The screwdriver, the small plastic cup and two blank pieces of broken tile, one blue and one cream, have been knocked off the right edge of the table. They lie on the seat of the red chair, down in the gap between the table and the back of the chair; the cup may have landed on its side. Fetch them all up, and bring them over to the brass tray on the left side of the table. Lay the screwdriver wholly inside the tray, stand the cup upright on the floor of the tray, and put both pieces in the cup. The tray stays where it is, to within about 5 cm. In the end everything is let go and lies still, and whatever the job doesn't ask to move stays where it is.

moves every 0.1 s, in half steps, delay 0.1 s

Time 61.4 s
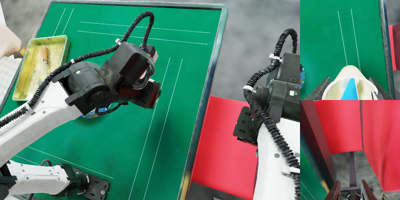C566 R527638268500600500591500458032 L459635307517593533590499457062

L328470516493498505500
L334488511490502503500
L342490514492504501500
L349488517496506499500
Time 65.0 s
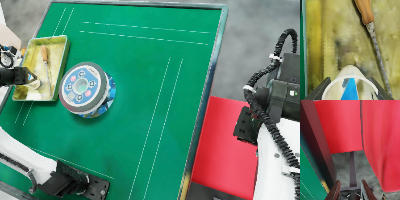C566 R527638268500600500591500458032 L326660342500595531600501497062

L505494509506504497500
L503494506
L501494506
L501494504
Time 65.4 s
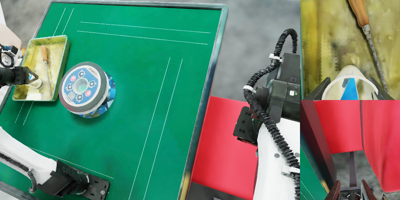C566 R527638268500600500591500458032 L327660343502595532600499496062

L500494502
L500496502
L500496502
L500496502
L500496502
L500496502
L500496502
L500496500
L500496500
L500496500
L500496500500500500529
L500496500500500500529
L500496500500500500518
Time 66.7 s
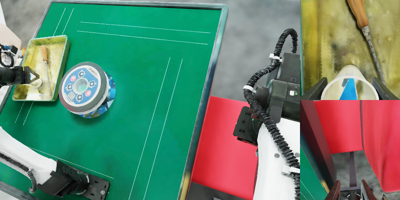C566 R527638268500600500591500458032 L327660344502594533600499495081

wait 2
L500496500
L500470500
L500446500
L511404482
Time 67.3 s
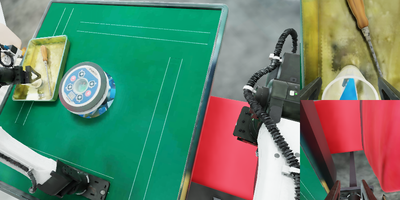C566 R527638268500600500591500458032 L326659344502594534600500495090

L526378460
L540384441495500497500
L541388437
L531420451
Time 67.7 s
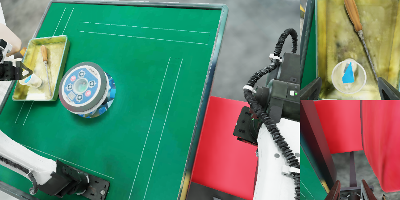C566 R527638268500600500591500458032 L328644341501594535600501495090

L525456464
L520484473493500495500
L517492475493500495500
L515492478493500497500
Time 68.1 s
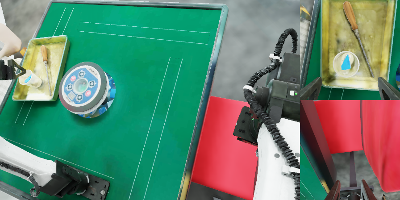C566 R527638268500600500591500458032 L329639339500593536600501495090

L513490480495500497500
L513490482
L513490482
L513490482
L513490482
L513490482
L512490484
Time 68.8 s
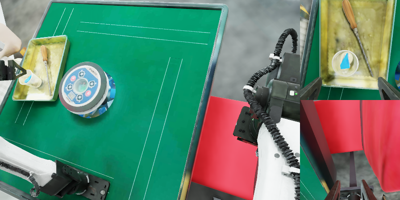C566 R527638268500600500591500458032 L330640339501594535600501495090

L508490487
L505490491
L503494493
L501500496
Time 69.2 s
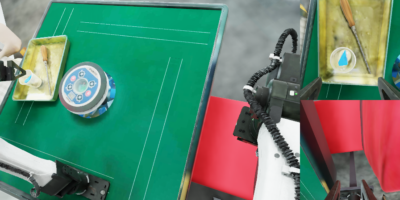C566 R527638268500600500591500458032 L331638337502594534600500495090

hold
hold
hold
hold
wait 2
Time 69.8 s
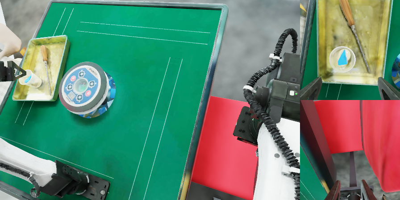C566 R527638268500600500591500458032 L331638337502594534600499495090

hold
hold
hold
hold
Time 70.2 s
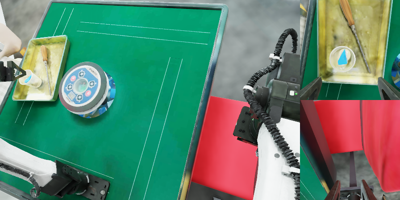C566 R527638268500600500591500458032 L331638337502594534600500495090

hold
hold
hold
hold
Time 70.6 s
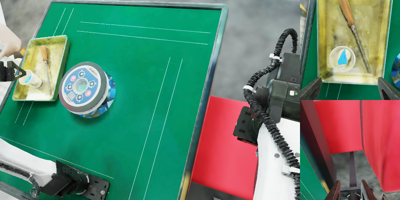C566 R527638268500600500591500458032 L331638337502594534600500495090

done
